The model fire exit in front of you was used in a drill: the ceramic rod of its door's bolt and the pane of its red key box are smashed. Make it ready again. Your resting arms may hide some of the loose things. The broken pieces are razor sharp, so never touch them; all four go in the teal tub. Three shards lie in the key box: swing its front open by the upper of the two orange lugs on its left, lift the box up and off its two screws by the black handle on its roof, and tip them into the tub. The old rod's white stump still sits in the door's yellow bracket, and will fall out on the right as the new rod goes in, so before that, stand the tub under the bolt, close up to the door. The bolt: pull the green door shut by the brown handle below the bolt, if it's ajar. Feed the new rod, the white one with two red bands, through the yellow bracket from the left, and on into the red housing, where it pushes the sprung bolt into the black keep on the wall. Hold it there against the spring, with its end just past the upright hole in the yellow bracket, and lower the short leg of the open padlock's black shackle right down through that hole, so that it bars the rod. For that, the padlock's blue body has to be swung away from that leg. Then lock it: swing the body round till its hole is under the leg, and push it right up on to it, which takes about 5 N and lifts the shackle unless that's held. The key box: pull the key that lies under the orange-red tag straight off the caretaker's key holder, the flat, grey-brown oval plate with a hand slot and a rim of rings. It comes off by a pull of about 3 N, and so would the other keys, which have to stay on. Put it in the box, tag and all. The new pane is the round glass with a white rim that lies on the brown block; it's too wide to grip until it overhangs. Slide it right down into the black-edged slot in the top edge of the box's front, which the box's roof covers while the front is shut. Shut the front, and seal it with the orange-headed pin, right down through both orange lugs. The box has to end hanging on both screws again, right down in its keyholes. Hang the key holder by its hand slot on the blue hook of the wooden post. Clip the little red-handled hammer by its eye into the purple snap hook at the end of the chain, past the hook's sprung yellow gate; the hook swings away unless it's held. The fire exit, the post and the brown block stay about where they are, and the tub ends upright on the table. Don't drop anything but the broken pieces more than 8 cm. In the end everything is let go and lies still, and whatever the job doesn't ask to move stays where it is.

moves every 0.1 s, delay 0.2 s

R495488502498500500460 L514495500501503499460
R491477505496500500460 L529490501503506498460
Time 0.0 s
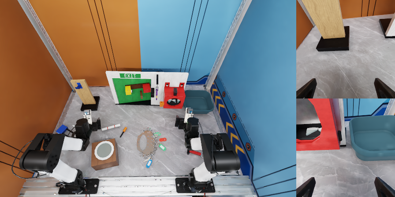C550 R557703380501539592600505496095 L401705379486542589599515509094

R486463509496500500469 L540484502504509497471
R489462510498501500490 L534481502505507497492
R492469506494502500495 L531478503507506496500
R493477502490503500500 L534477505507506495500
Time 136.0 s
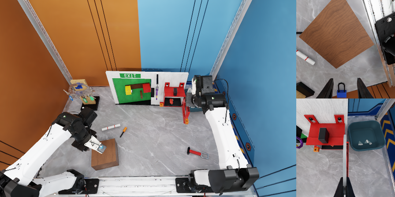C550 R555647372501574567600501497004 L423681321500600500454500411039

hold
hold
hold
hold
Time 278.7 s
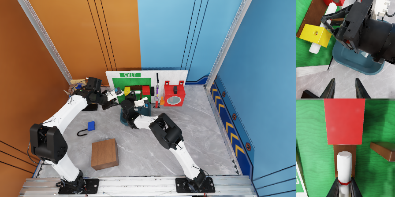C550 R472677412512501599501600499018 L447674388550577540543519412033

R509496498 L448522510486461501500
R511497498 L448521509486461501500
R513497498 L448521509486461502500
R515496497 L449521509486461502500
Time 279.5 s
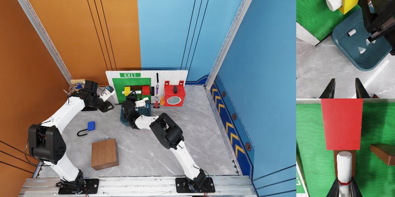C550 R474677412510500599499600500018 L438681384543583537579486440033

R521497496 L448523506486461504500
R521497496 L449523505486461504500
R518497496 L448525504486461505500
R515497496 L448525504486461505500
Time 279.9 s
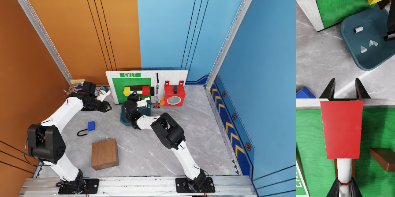C550 R477677412510500600499600500018 L434685383540585534589473463033

R514497496 L448524504486461506500
R514497497 L448524503486461506500
R514497497 L448526502486461506500
R512497497499503499500 L448527501485461506500
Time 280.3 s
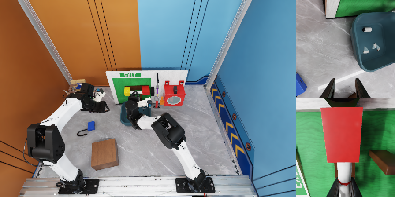C550 R477677411508500600499600500018 L429687381537587532593465490033

R512498498499503499500 L448528500485461506500
R513498498499503499500 L449527501485462507500
R512498498499504499500 L449529499484462507500
R512498499499504499500 L449530499484462507500
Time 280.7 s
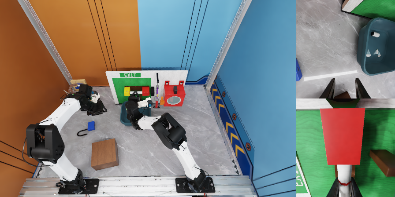C550 R477677411507500600500600500018 L426689380534589531591460514033

R513498499499505499500 L448532498483461508500
R512498499499504499500 L448534497483461508500
R513498499499504499500 L449534496482461508500
R513498499499505499500 L449533495482461509500
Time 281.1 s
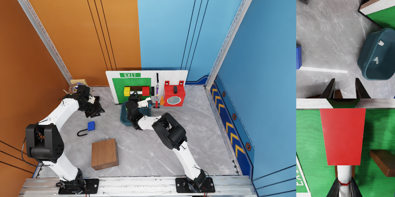C550 R477677411507500600500600500018 L421692378531591528580459544033

R512498499499505499500 L449532495482461509500
R512498500499505499500 L449532494483462509500
R513498500499505500500 L449530494483462510500
R512498499499505500500 L449530494483462510500
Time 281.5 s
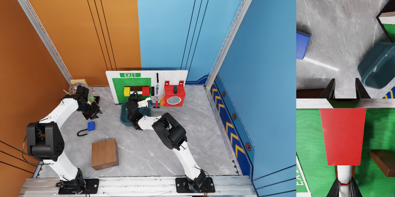C550 R477677411507500600500600500018 L417695377529593524564463567033

R512498500499505500500 L450531492482462510500
R512498500500505500500 L450531492482462510500
R512498500500505500500 L450529493483462511500
R512498500500505500500 L450528493483462511500
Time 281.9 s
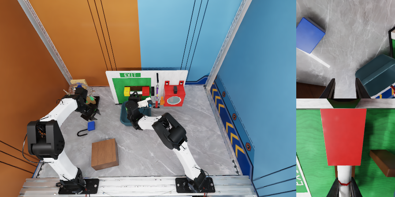C550 R477677411507501600500600499018 L414698375526595519543471585033

R512498500500505500500 L450527493483462511500
R512498500500505500500 L450526493483462511500
R512498500500505500500 L454522494486469512500
R512498500500505500500 L455520495487471513500
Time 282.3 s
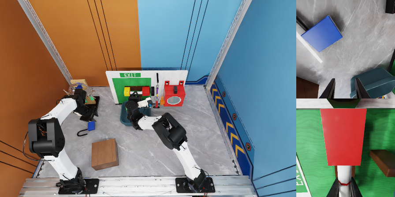C550 R477677411507501600500600499018 L411702374524596515521480596033

R512498500500505500500 L456519495487472513500
R512498500500505500500 L455519495487473513500
R512498500500505500500 L454521494486473513500
R512498500500505500500 L454521493486472513500
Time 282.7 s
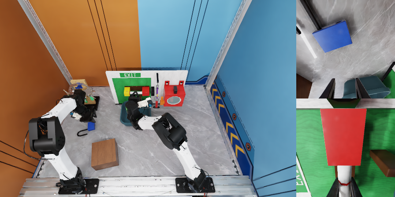C550 R477677411507501600500600499018 L408703374523597512502487599033

R512498500500505500500 L455521493486473513500
R512498500500505500500 L458519493488478513500
R512498500500505500500 L460517493489483514500
R512498500500505500500 L461516493491487514500
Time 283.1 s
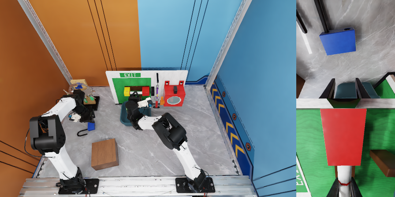C550 R477677411507501600500600499018 L407704374522597510488492599033

R512498500500505500500 L462515494491489514500
R512498500500505500500 L462516494492490514500
R512498500500505500500 L462516494492490514500
R512498500500505500500 L465514493493492513500
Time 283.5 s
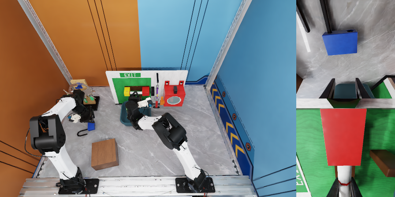C550 R477677411507501600500600499018 L406705374521597509484494598033

R512498500500505500500 L473509494495495512500
R512498500500505500500 L481504496497497510500
R512498500500505500500 L487501498498499508500
R512498500500505500500 L491501499499500506500
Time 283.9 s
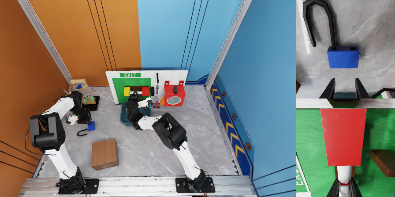C550 R477677411507501600500600499018 L399708372514599505477499597033

R512498500500505500500 L494501499499500504500
R512498500500505500500 L497502499
R512498500500505500500
R512498500500505500500
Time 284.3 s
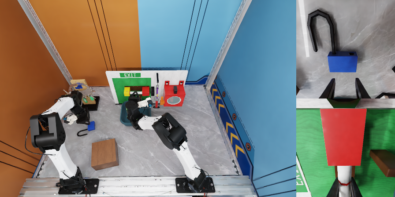C550 R477677411507501600500600499018 L397708372510599504477498597033

R512498500500505500500
R512498500500505500500
R512498500500505500500
R515498500500505500500 L501500500500501500540
R518498500500505500500 L501500500500501500540
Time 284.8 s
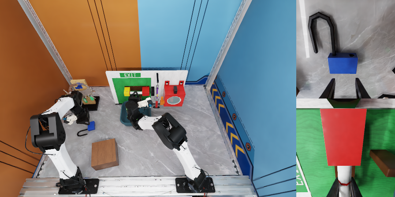C550 R477677411507501600500600499018 L397708372510599504477498597042

R520498500500505500500 L501500500500500500528
R523498500500505500500 L501500500500500500507
R526499500500506500500 L505510499500502500500
R527499501500508500500 L508517498
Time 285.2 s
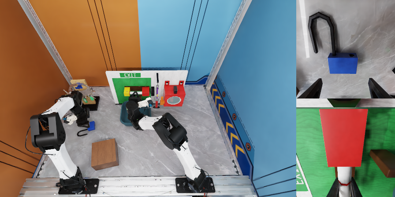C550 R477677410503501600500600499018 L397708372510599504477498597079

R528499502500509500500 L508520497500503500500
R529499503500510500500 L507521497
R526498503500509500500 L505519501
R524498503500508500500 L503517502
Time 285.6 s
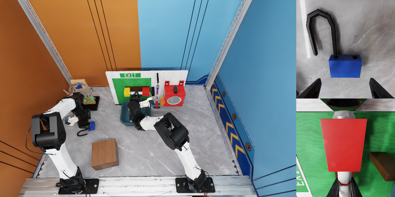C550 R479677410504501600500600499018 L398713371510599502478500598079

R523498503500508500500 L503514502
R523499503500507500500 L502513501
R523499503500507500500 L502512501
R523499503500507500500 L503513500
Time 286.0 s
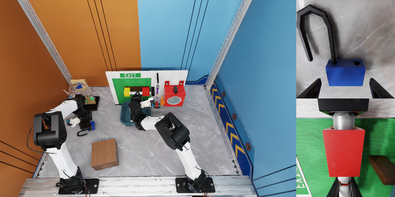C550 R480677410505501600500600499018 L399717372510599503479499598079

R523499503501507500500 L503514499
R522499503501507500500 L503513499
R521499503501507500500 L502509499
R520499503500507500500 L502506500
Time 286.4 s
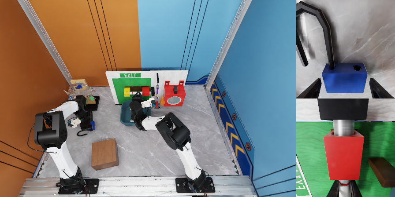C550 R482677410505501600500600499018 L399719372510599503479499598079

R519499503500507500500 L502504499
R519499503500507500500 L502504498
R519499503500507500500 L502504498
R518499503500507500500 L502504498
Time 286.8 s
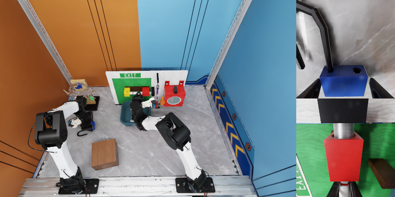C550 R482677410505501600500600499018 L399720372510599504479498598079

R517499503500507500500 L502503498
R516499503500507500500 L501502499
R515499503500506500500
R514499503500506500500
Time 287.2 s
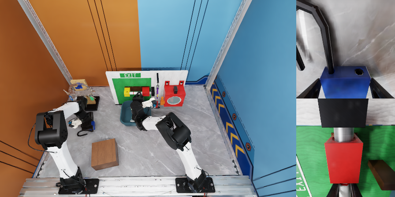C550 R483677410505501600500600499018 L400721371510599503479499598079

R513499503500505500500
R509499503500504500500
R509499503500504500500
R509499503500504500500
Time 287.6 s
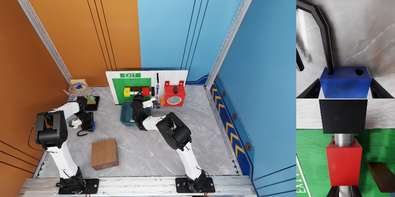C550 R484677410507501600500600499018 L400721371510599504479498598079

R509499503500504500500
R509499503500504500500
R509499503500504500500
R509499503500504500500
R509499503500504500500
R509499503500504500500
R509499503500504500500
R509499503500504500500 L500500500500500500460
R509499503500504500500 L500500500500500500460
R509499503500504500500 L500500500500500500460
R509499503500504500500 L500500500500500500460
R509499503500504500500 L500500500500500500460
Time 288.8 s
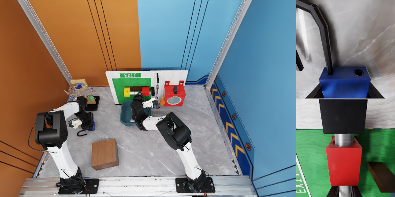C550 R484677410507501600500600499018 L400721371510599504479498598060

R509499503500504500500 L500500500500500500460
R509499503500504500500
R509499503500504500500
R509499503500504500500
R509499503500504500500
R509499503500504500500 L500486500
R509499503500504500500 L500472499
R509499503500504500500 L504456500503504499490
R509499503500504500500 L507442504507507497490
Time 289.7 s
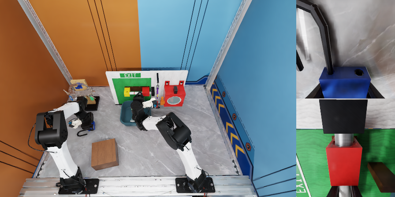C550 R484677410507501600500600499018 L400720370510599501479501598060

R509499503500504500500 L513445507514513495490
R509499503500504500500 L519455508517518494490
R509499503500504500500 L523470508518522493490
R509499503500504500500 L526479508519524493490
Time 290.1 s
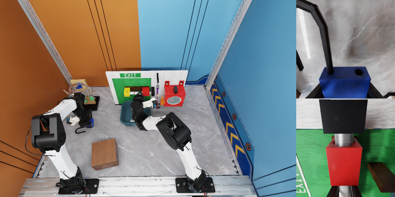C550 R484677410507501600500600499018 L402708372513599509486492599060

R509499503500504500500 L526482511520525493490
R509499503500504500500 L525477517524525493490
R509499503500504500500 L525473521526525493490
R509499503500504500500 L526472522527525493490
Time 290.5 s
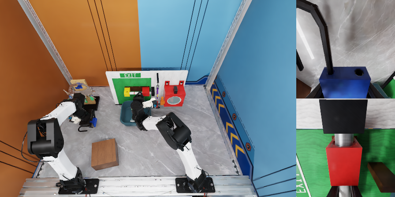C550 R484677410507501600500600499018 L408706371522596516505483598060

R509499503500504500500 L527471523528525494490
R509499503500504500500 L527470523529525495490
R509499503500504500500 L527468523530525495490
R509499503500504500500 L527466524530525495490
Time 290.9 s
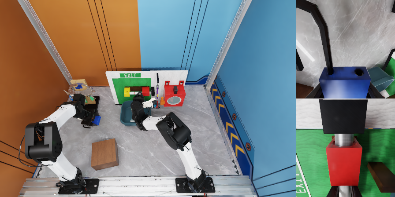C550 R484677410507501600500600499018 L416703373533590528525463589060

R509499503500504500500 L527464524531525496490
R509499503500504500500 L527463524532525496490
R509499503500504500500 L528462523533525497490
R509499503500504500500 L527461523533525497490
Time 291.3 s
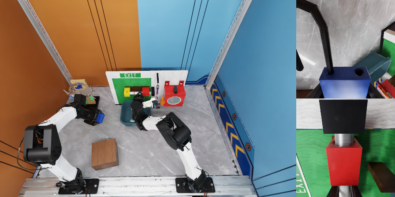C550 R484677410507501600500600499018 L421700376542584535539449577060

R509499503500504500500 L528459523534524497490
R509499503500504500500 L527457522535524497490
R509499503500504500500 L527456520536524497490
R509499503500504500500 L527454520537524497490
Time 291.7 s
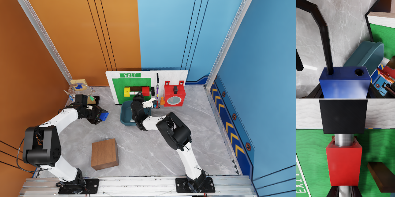C550 R484677410507501600500600499018 L428697379552575541551434555060

R509499503500504500500 L527453519538524498490
R509499503500504500500 L528452518538524498490
R509499503500504500500 L527450516539524498490
R509499503500504500500 L527449515540524498490
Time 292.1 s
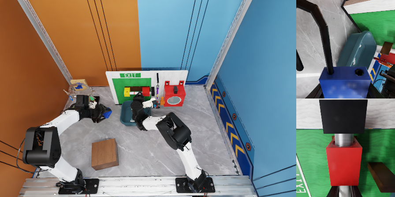C550 R484677410507501600500600499018 L434694381560566544558425533060

R509499503500504500500 L526449513540523498490
R509499503500504500500 L526449512541523498490
R509499503500504500500 L526448510541523498490
R509499503500504500500 L525448509542523498490
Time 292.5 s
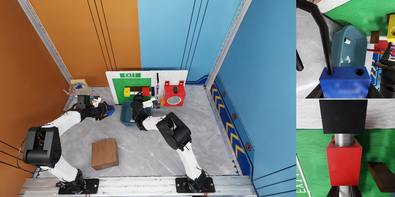C550 R484677410507501600500600499018 L440689383569556546560420506060

R509499503500504500500 L525449508542523499490
R509499503500504500500 L524451507542522499490
R509499503500504500500 L524453506542522499490
R509499503500504500500 L523456505542522499490
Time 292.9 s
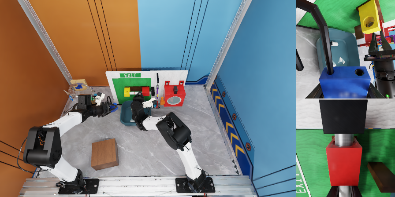C550 R484677410507501600500600499018 L446682385578543545558423473060

R509499503500504500500 L522459504542521499490
R509499503500504500500 L522462503541521499490
R509499503500504500500 L521462502542520499490
R509499503500504500500 L521462501542520498490
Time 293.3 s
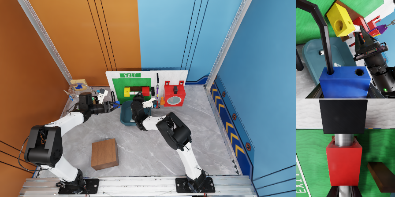C550 R484677410507501600500600499018 L451678385585532542552433447060

R509499503500504500500 L519462501543520498490
R509499503500504500500 L518463500543520498490
R509499503500504500500 L518464500543520498490
R509499503500504500500 L518462500544519498490
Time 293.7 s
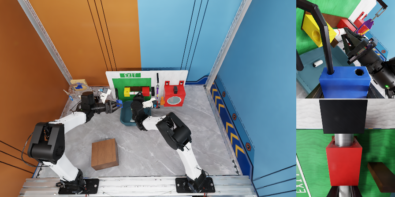C550 R484677410507501600500600499018 L456676386591523535542448426060

R509499503500504500500 L517461501546519498490
R509499503500504500500 L516459501547519498490
R509499503500504500500 L517464506545518497490
R509499503500504500500 L517470509541516497490
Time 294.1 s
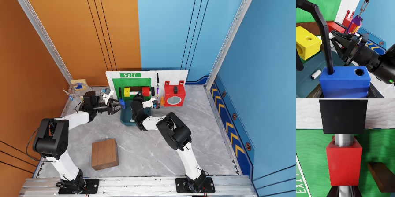C550 R484677410507501600500600499018 L459675386595516528532465412060

R509499503500504500500 L515475508535514497490
R509499503500504500500 L511477507528510497490
R509499503500504500500 L508476507523507497490
R509499503500504500500 L507477507520506497490
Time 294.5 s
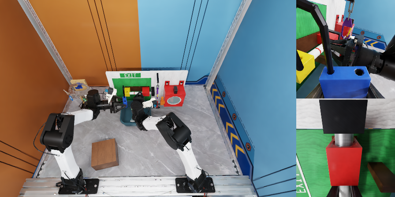C550 R484677410507501600500600499018 L463675389598510520521483404060

R509499503500504500500 L507478507518505497490
R509499503500504500500 L507480507516504498490
R509499503500504500500 L506480507515504498490
R509499503500504500500 L506480508515504498490
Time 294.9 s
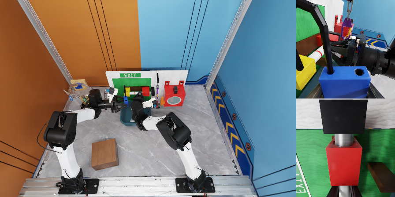C550 R484677410507501600500600499018 L464676391598510519520485403060

R509499503500504500500 L505480506515504498490
R509499503500504500500 L504480504514503498490
R509499503500504500500 L504478502515503498490
R509499503500504500500 L503477502515503498490
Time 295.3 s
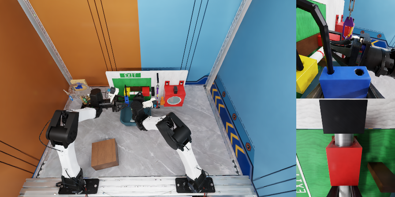C550 R484677410507501600500600499018 L465677392598510518520485403060

R509499503500504500500 L503477502515503498490
R509499503500504500500 L503477502515503498490
R509499503500504500500 L503478501514503498490
R509499503500504500500 L502483500511503498490
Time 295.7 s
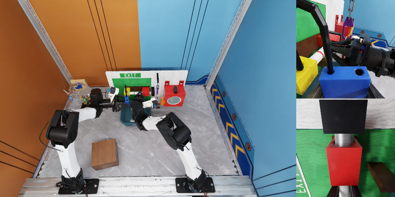C550 R484677410507501600500600499018 L465676393598509518519488403060

R509499503500504500500 L501490499507502499490
R509499503500504500500 L500494499503501499490
R509499503500504500500 L500498500
R509499503500504500500
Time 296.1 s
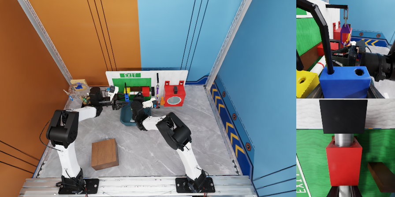C550 R484677410507501600500600499018 L466672393599505516516497401060

R509499503500503500500
R509499503500504500500
R509499503500504500500
R509499503500504500500 L501503502498499498490
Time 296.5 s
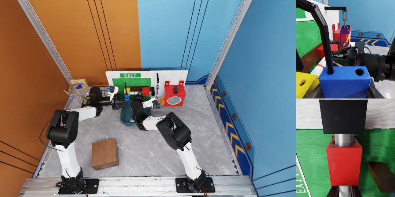C550 R484677410507501600500600499018 L466671393599505516516498401060

R509499503500504500500 L503505504499500495490
R509499503500504500500 L502509506499499496490
R509499503500504500500 L500513506499499497490
R509499503500504500500 L499511505
R509499503500504500500 L499509505
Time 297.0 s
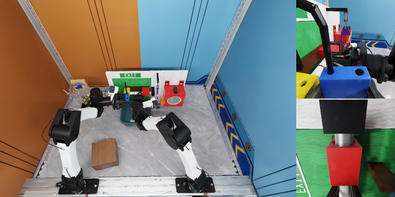C550 R484677410507501600500600499018 L467673394599502516516497401060

R509499503500504500500 L499508504
R509499503500504500500 L499510505
R509499503500504500500 L499509505
R509499503500503500500 L498510505
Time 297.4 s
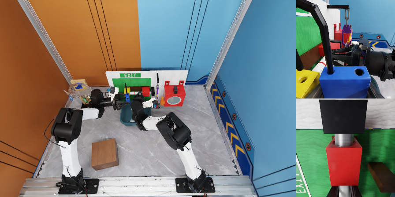C550 R484677410507501600500600499018 L467675395599501516516498401060

R509499503500504500500 L498510504
R509499503500504500500 L499508503
R509499503500504500500 L499506502
R509499503500504500500 L499504502
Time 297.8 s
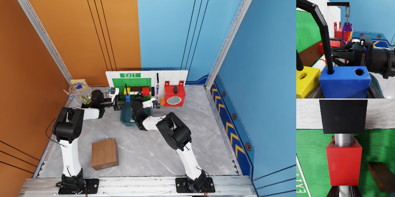C550 R484677410507501600500600499018 L467677395599501516516498401060

R509499503500504500500 L499504502
R509499503500504500500 L499504502
R509499503500504500500 L499505502
R509499503500504500500 L499504502
